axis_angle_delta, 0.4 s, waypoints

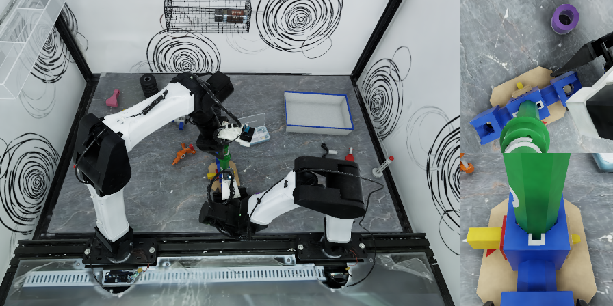R 185 -2 33, 83 14 -54, 16 -99 -1, 56. L 244 12 178, -12 -34 -93, -96 29 2, 39. Camera -196 20 860, 53 -4 -85, -3 -100 3

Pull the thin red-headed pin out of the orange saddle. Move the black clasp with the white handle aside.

right position: -2.6 -1.4 0.9; rotation: -0.51 0.66 0.55 0.9; gripper: 5.6
left position: 0.3 1.0 3.3; rotation: -0.87 -0.50 0.00 1.8; gripper: 4.0
